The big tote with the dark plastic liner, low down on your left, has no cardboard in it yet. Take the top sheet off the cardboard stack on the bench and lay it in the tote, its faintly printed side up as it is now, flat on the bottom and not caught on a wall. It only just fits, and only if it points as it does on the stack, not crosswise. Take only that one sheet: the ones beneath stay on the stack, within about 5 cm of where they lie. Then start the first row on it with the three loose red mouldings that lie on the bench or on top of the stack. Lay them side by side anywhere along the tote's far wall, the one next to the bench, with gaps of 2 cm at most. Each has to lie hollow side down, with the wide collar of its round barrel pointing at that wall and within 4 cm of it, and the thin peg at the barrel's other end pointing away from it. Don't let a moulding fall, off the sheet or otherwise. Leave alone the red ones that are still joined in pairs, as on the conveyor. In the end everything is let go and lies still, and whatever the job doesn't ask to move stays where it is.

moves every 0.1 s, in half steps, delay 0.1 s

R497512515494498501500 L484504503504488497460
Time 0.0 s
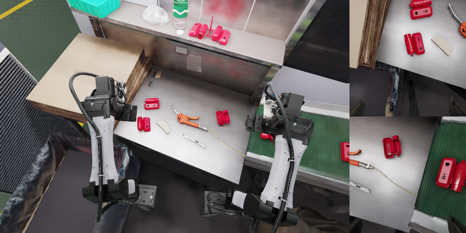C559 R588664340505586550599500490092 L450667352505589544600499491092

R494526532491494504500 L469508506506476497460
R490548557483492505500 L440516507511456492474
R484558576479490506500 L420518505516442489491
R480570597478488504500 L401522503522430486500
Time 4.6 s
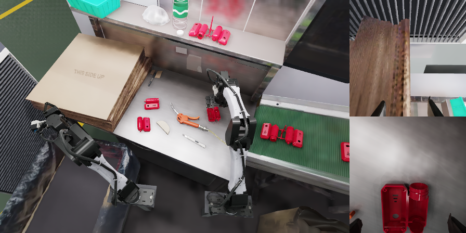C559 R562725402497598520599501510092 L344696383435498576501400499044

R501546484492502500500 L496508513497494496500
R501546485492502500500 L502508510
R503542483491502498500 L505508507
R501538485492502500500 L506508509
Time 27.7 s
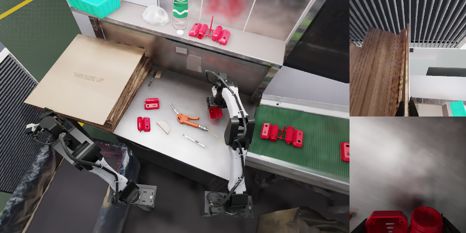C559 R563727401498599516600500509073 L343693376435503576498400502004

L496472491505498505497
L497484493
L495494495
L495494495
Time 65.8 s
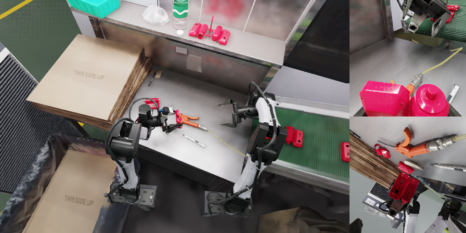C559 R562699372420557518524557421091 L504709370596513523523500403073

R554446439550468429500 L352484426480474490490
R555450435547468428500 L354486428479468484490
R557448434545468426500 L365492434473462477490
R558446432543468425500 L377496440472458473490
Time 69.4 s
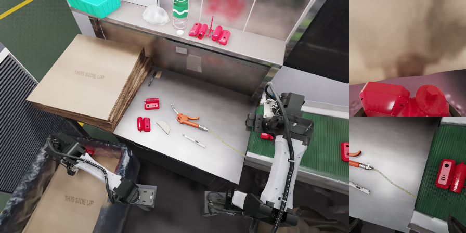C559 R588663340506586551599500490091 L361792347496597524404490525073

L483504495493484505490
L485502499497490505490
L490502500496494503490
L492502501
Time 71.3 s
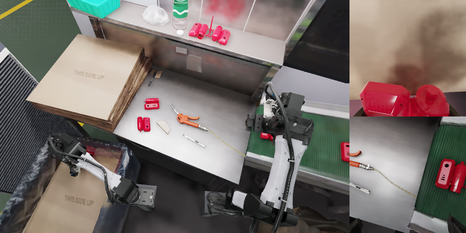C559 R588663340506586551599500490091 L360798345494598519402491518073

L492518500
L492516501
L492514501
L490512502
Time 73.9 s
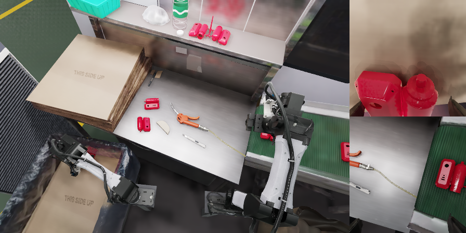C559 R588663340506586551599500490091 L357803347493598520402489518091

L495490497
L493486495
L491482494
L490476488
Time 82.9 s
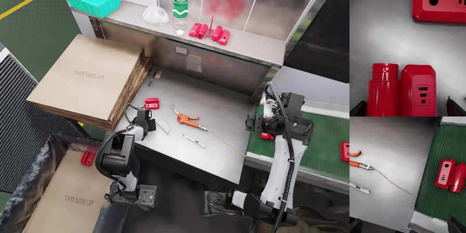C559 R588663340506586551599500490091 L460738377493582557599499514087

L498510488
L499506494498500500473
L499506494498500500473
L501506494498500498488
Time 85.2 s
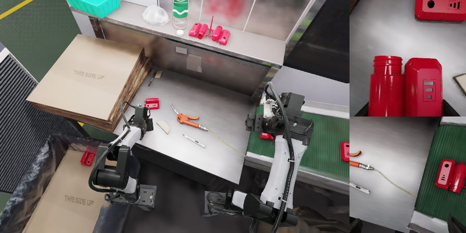C559 R588663340506586551599500490091 L459727373493583556599499514071

hold
hold
hold
hold
hold
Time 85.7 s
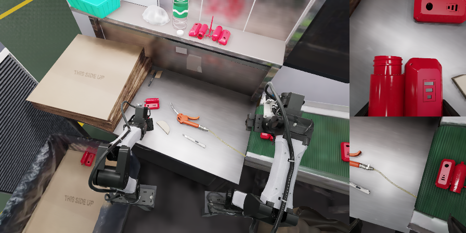C559 R588663340506586551599500490091 L460727373493582556599499514071

hold
hold
hold
L490498478496508499490
L480494459493514497490
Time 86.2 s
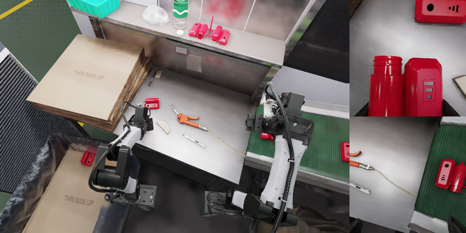C559 R588663340506586551599500490091 L459727373493582557599500513071

L464492419491526496490
L452500389488534492490
L442510366488538492490
L441514363494540491490
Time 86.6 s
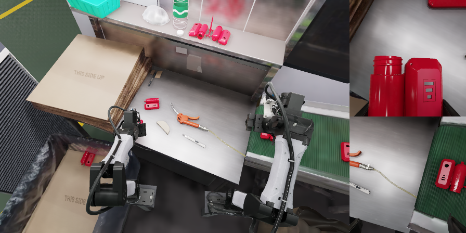C559 R588663340506586551599500490091 L448722358497584554600499507071

L434532368495530493490
L429546381497522493490
L422572409490516488490
L417590430484512483490
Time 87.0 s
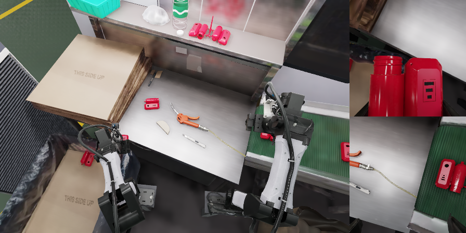C559 R588663340506586551599500490091 L429726337496586551600499509071

L416606455485516476490
L413610472491516475490
L404602496505518483490
L400598511512520488490
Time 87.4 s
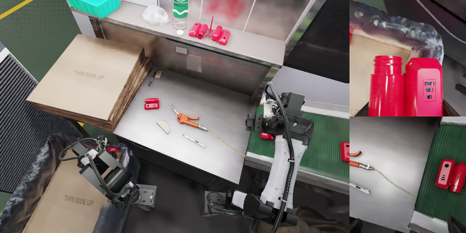C559 R588663340506586551599500490091 L411747330506591540599489510071

L407606516517522491490
L410612521519522494490
L417618526522524500490
L424622531525524503490
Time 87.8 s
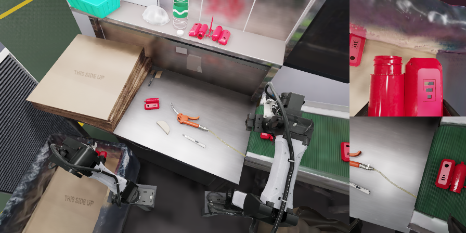C559 R588663340506586551599500490091 L391766332509590543599489501071

L440624536526526507490
L455624541526526507490
L479606539521526504490
L495588536518522501490
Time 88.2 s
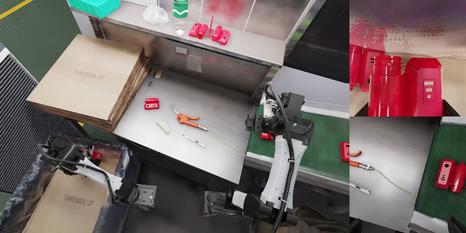C559 R588663340506586551599500490091 L378787338506586550599499489071

L509550525516516497490
L517526515513510493490
L524510510511506492490
L524510508510504490490
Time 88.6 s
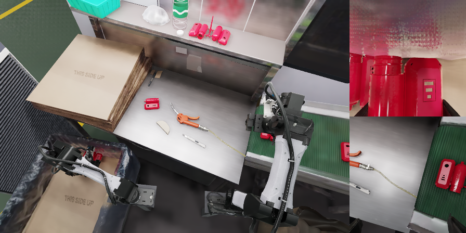C559 R588663340506586551599500490091 L376792340506585552599503484071

L528512507508504488490
L529512505508504488490
L525510503506504491490
L519506503505502493490
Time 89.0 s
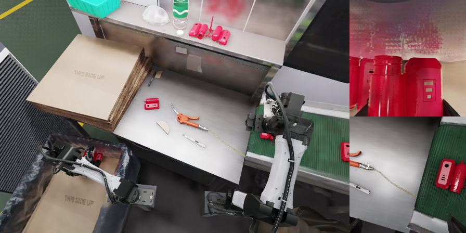C559 R588663340506586551599500490091 L378793341509584554599501483071

L513502502
L508502499
L506502497
L506502497
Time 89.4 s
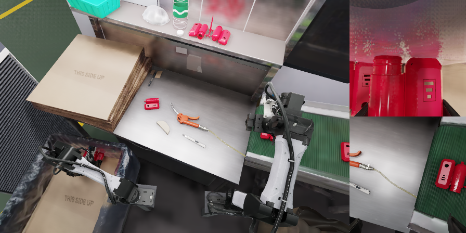C559 R588663340506586551599500490091 L378793342510582556598500482071

L506502497
L504502497
L504502497
L504502497
L504502497
L504502497
L504502497
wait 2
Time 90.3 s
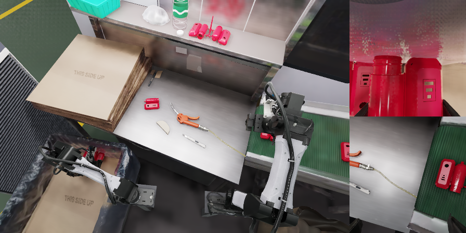C559 R588663340506586551599500490091 L379793341510583555598499482071

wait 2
L499506496
L499510494
L499522494
L495530495
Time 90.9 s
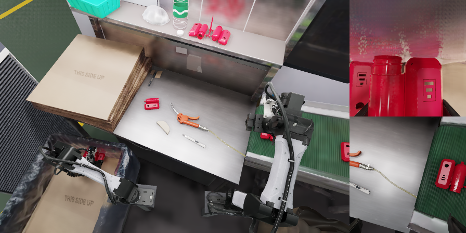C559 R588663340506586551599500490091 L380795341512583555598498482071

L489530498
L478524502501500506490
L471518508504500509490
L467514508504500509490
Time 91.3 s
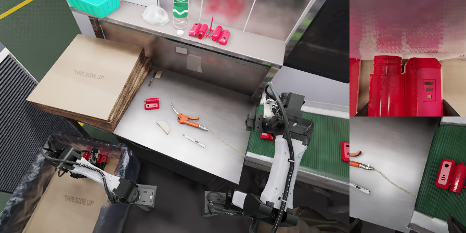C559 R588663340506586551599500490091 L383801340514583554598495482071

L471514506503500507490
L471512508503500507490
L471508508503500507490
L471506510503500507490
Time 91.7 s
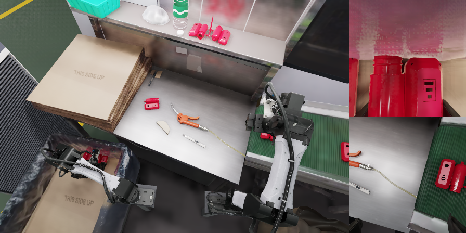C559 R588663340506586551599500490091 L382804340514583554598495482071

L469502510504500509490
L469502510504500509490
L471502510503500507490
L471500510503500507490
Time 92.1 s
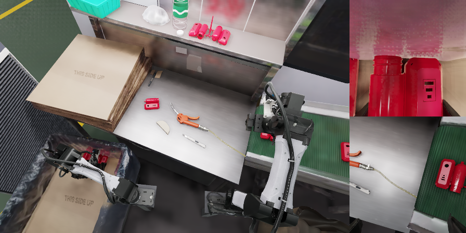C559 R588663340506586551599500490091 L381805340513583554598496482071

L473498509501500508490
L475498507501500508490
L475498507501500508490
L477498506501500508490
L477498506501500508490
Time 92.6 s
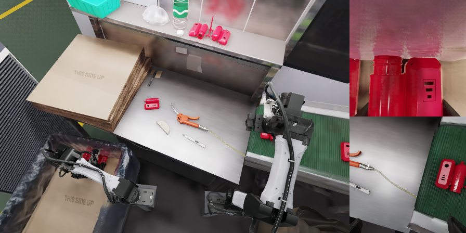C559 R588663340506586551599500490091 L381805341513583554598496482071

L481498506
L486498503501500504514
L492498501500500502512
L496498501500500500507
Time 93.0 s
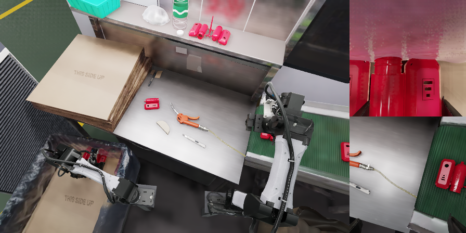C559 R588663340506586551599500490091 L378805341511583555598499482083

L498498500
L496494501
L496492501
L496492501
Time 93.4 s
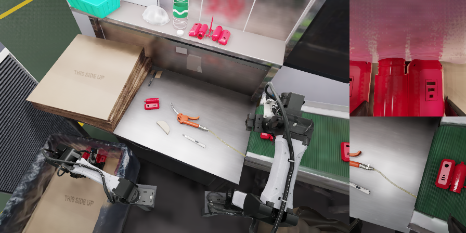C559 R588663340506586551599500490091 L377805342510583555598500482083

L496490503
L494490501
L494488501
L492486500
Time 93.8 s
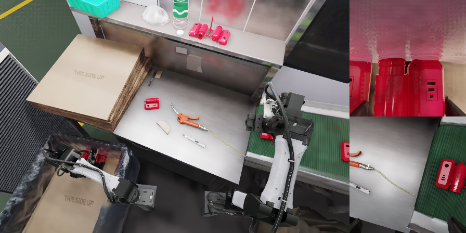C559 R588663340506586551599500490091 L378805342511583555598499482083

L490484500
L485480499
L481476497
L480470494
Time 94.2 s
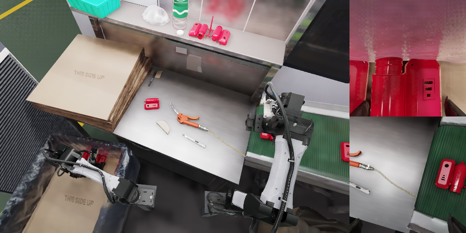C559 R588663340506586551599500490091 L379805341513583554598497482083

L478464490503500506500
L472456483503500507500
L473446477503498506500
L476440472503500506500
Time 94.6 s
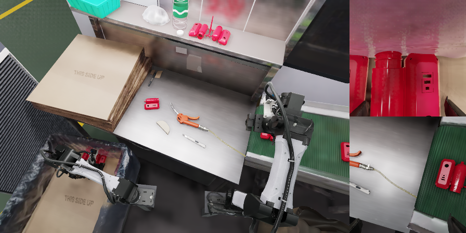C559 R588663340506586551599500490091 L377803339513583554598497482083

L478440470503500506500
L480442467503500506500
L483444467503500506500
L485454476505502505500
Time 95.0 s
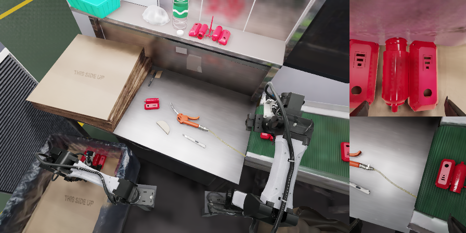C559 R588663340506586551599500490091 L376798334512584554598497483083

L488462488505502505500
L493470497
L494470501
L494470501
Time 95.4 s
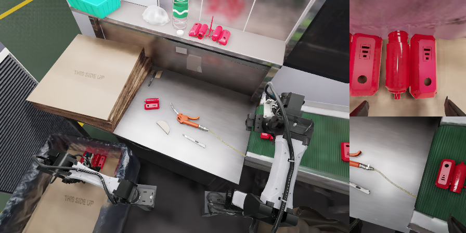C559 R588663340506586551599500490091 L375797332512584554598498482083

L494470501
L492474501
L494484501
L500494500
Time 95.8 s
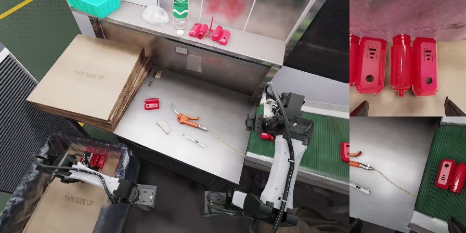C559 R588663340506586551599500490091 L374793332510583555598500482083

L504500499
hold
hold
hold
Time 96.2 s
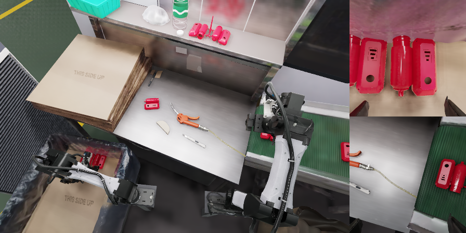C559 R588663340506586551599500490091 L374793332511583555598500482083

hold
L516482499495502497509
L534464498493506495510
L557434499489512496505
L569414501485516499500
L590400503482524499500
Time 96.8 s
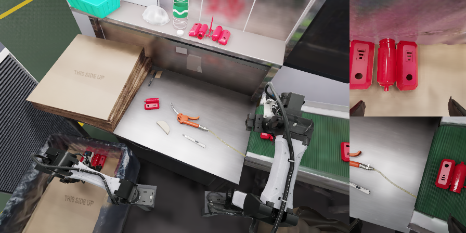C559 R588663340506586551599500490091 L384783331518583552597492479091

L598396504482528503500
L604396499483532509500
L606398498484536511500
L608402500487542517500
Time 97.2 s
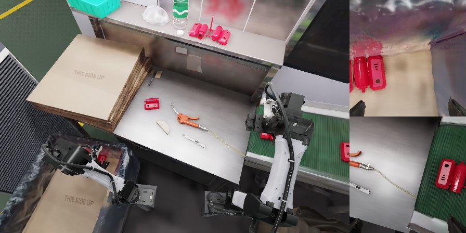C559 R588663340506586551599500490091 L403762331526586543593490464091

L606406502492546522500
L611410507499552527500
L614414511504558530500
L612420523508566533500
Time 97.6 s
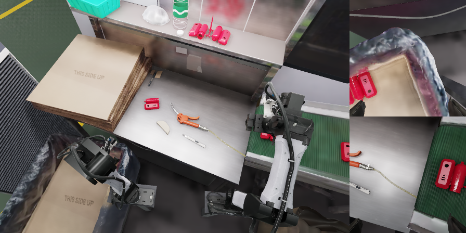C559 R588663340506586551599500490091 L423743334527589537579501439091

L610424530512570532500
L603430550512574528500
L596432565509574525500
L576432600506566521500
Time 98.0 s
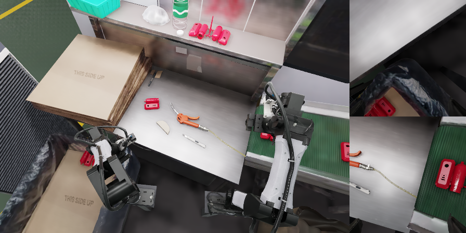C559 R588663340506586551599500490091 L444730340531590531546515412091

L561430627504556520500
L552448643495542515500
L545460650490530514500
L536470658490518514500
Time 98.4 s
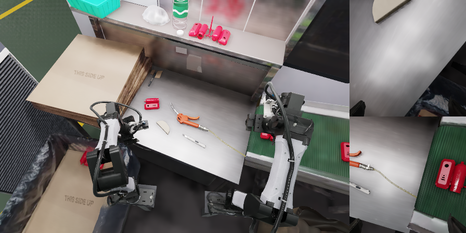C559 R588663340506586551599500490091 L455718362535591523516518403091

L533478663492510514500
L529490665492500514500
L527502666490494514500
L525522662491486516500
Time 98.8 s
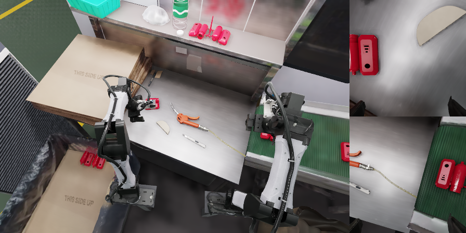C559 R588663340506586551599500490091 L462712389533593517510515402091

L524538658493482516500
L518558625492480514500
L514570597492480514500
L507556556492484512500
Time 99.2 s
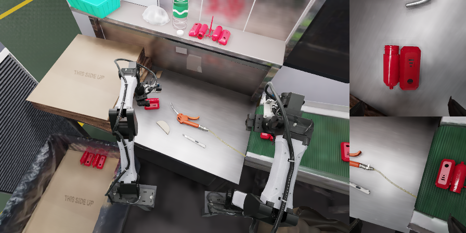C559 R588663340506586551599500490091 L465717410528595515516511402091

L502540532496490511500
L501526516498494509500
L502520512500496508500
L501526508497496507500
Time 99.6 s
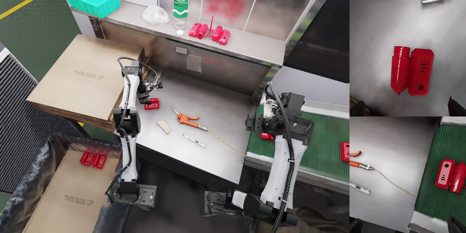C559 R588663340506586551599500490091 L465718413526595516519511402091

L503530504495496507500
L503528504497498505500
L503524504
L500516500
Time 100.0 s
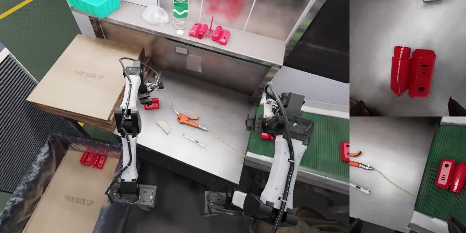C559 R588663340506586551599500490091 L466720414523596516519512403091

L500512498
L500508498
L500504500
hold
